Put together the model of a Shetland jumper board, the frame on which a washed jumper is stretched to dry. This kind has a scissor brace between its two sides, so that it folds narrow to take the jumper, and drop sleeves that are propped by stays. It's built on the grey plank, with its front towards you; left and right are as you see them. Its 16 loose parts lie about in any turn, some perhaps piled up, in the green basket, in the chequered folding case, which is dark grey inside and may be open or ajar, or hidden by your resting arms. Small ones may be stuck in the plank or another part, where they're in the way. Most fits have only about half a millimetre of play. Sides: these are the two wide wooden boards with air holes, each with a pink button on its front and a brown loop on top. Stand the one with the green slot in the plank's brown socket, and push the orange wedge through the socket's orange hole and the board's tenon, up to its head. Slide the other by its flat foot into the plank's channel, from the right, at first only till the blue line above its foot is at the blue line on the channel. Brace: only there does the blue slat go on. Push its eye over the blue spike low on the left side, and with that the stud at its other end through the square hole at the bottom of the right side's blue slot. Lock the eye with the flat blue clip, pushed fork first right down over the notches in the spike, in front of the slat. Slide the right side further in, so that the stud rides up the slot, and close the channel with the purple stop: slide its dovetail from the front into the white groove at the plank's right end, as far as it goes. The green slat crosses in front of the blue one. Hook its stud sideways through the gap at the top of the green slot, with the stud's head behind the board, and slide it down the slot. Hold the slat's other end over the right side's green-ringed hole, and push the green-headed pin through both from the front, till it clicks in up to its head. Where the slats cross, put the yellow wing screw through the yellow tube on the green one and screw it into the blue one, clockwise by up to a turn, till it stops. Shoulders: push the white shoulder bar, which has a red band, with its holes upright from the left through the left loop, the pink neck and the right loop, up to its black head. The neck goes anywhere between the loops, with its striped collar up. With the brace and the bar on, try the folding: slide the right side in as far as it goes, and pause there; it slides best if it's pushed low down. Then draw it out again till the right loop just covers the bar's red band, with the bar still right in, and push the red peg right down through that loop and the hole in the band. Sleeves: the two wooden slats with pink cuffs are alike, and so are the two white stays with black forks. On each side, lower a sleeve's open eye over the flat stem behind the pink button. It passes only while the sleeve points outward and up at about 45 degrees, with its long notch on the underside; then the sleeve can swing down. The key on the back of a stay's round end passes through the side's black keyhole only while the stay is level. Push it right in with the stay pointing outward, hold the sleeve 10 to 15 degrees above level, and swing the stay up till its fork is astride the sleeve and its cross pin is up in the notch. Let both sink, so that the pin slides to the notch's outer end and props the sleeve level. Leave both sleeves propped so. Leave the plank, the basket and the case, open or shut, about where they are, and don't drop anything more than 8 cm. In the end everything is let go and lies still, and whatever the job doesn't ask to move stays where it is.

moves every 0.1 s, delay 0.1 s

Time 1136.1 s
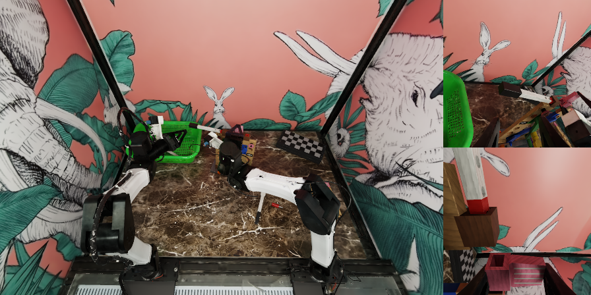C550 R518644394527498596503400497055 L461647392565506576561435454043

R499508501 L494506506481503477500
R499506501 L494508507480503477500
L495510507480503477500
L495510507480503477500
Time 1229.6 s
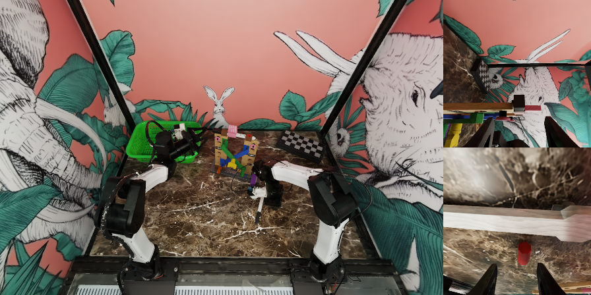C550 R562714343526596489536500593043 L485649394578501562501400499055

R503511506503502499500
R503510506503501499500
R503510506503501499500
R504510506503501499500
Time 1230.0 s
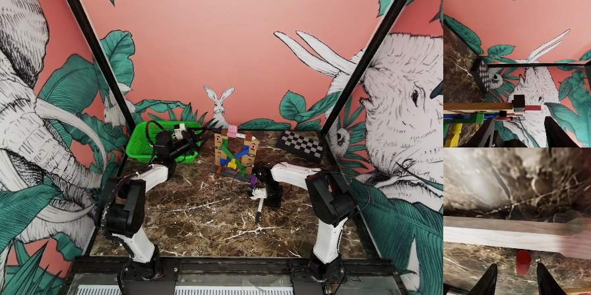C550 R563717343526596490536500593043 L485649394578501562501400499055

R504509506503501499500
R504507506503501499500
R503505506503501499500
R503503506503501499500
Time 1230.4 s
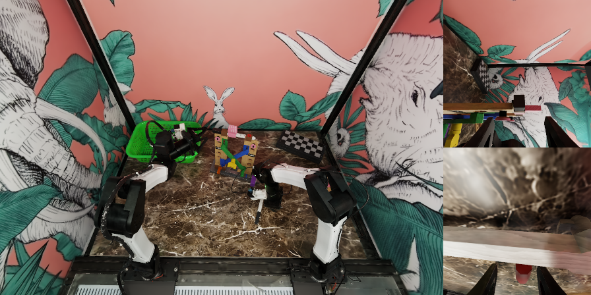C550 R563719343526596490537500593043 L485649394578501562501400499055

R502502505
R503502505
R503502504
R502502504
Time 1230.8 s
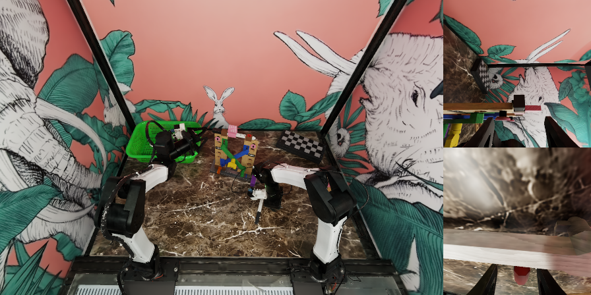C550 R563719343526596491537499593043 L485649394578501562501400499055

R502502503
R501502502
R501501502
hold
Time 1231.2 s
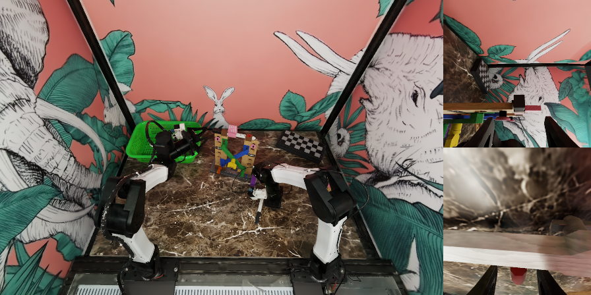C550 R564719344527596492537498593043 L485649394578501562501400499055

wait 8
R500501501500500500460
R500501501500500500460
R500501501500500500479
R499501501500500500487
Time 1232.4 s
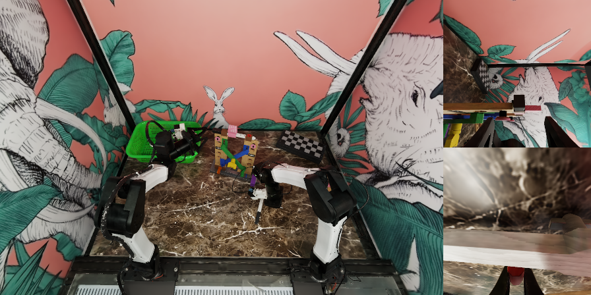C550 R564719344527596492537498593014 L485649394578501562501400499055

R499501501500500500487
R499501501500500500487
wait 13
R498490500 L505500492500503503500
R498479500 L510500485500505506500
R493465502505501501490 L511497478503508508500
R489452504509502503490 L509492473507510508500
R489451502510502503490 L508488472509510507500
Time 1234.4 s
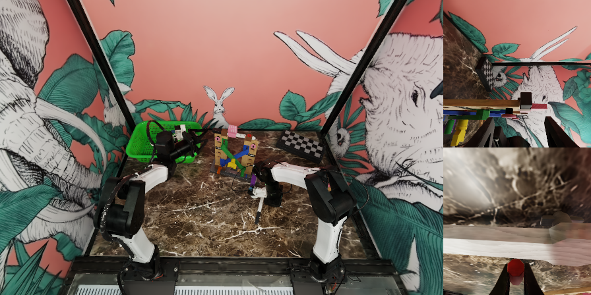C550 R564717345527596492539496592014 L486651392580504560506400500055

R485446503514503505490 L508490473511509506500
R481445503516504506490 L509495473512509505500
R483451501515504505490 L509499476510508504500
R481449503518505507490 L514498477511508503500
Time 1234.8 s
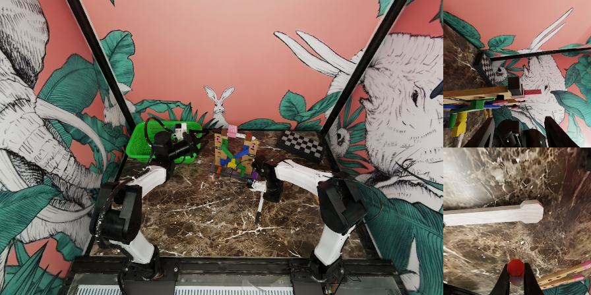C550 R560706348523597504542486590014 L487649387583503555510401491055

R480447504520506509490 L518495477512508503500
R483453503517505508490 L517495479511507502500
R481450505518506510490 L515496480510507502500
R480448506520507512490 L513497482509506502500
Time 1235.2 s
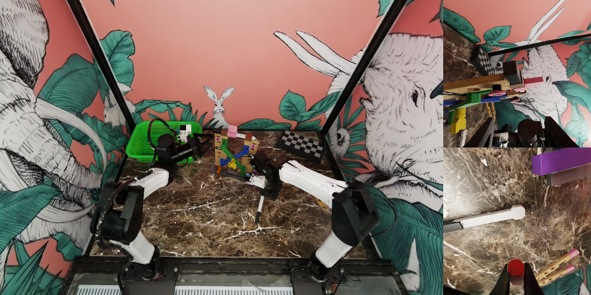C550 R554696349518597518548475584014 L492649383587501550511402483055

R483454504517505510490 L511497484507505502500
R481449505519506512490 L508498486505504501500
R480445508520507514490 L504499489504503501500
R483451506518506513490 L502500490503502501500
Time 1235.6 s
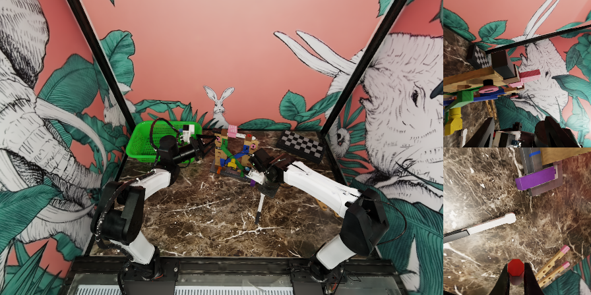C550 R550687351513595530555468577014 L494649381588500547511403478055

R482446507519506515490 L502500490502502501500
R481443508520507516490 L502500490502502501500
R482447508518506514490 L502498491
R481443510520506516490 L501495494
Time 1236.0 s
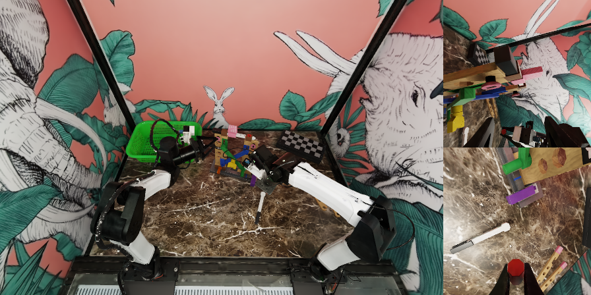C550 R545676354505590543564464568014 L495650380589500546512403478055

R482441511520507517490 L500495496
R485446509518506516490 L500498499
R483441512520507518490
R483438515521508520490
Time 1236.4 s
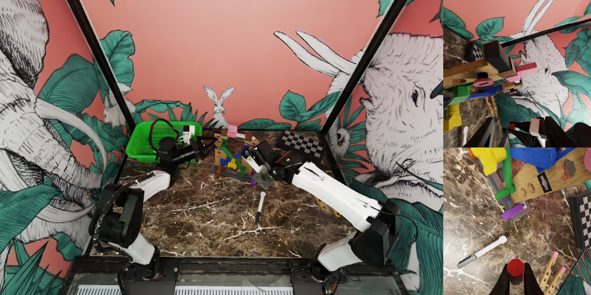C550 R542668357500585553571463560014 L495648379589499546512404475055

R484444513519506518490
R484441517520507520490
R484439520521508522490
R486444516518506519490
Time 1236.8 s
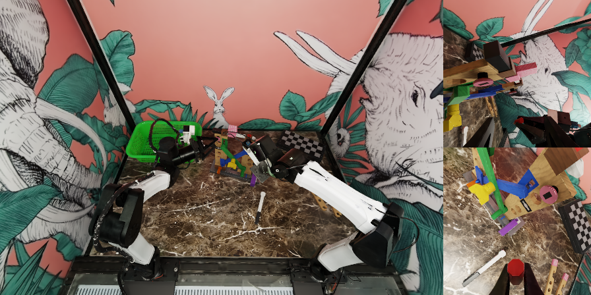C550 R538660362495578563579465550014 L495648379589499546512404475055

R485442521520506521490
R485442525521507523490
R488449520518506520490
R487447525519506522490
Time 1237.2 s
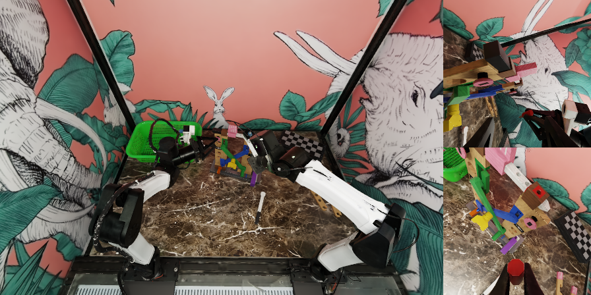C550 R533652368489568572586471541014 L495648379589499546512404475055

R488446530520507523490
R488445537522507526490
R487446538523506526490
R489452527520504522490
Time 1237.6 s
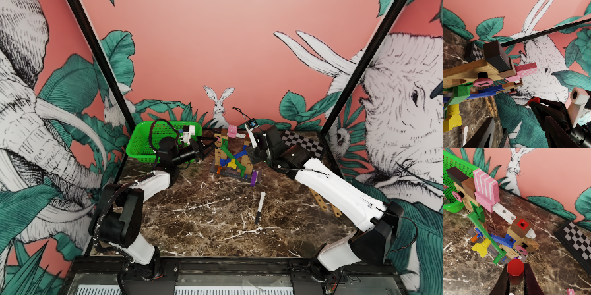C550 R531644379484554583594482530014 L495648379589499546512404475055

R490457523518503521490
R492464519517502519490
R494470517514501516490
R495475515514500515490
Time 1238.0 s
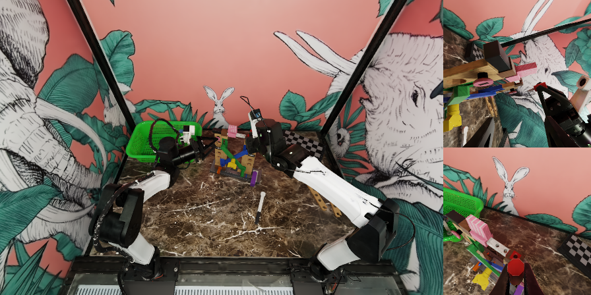C550 R530639385482543589597490524014 L495648379589499546512404475055

R494476512513500514490
R495477510513500513490
R495475506511499511490
R495477503510499510490
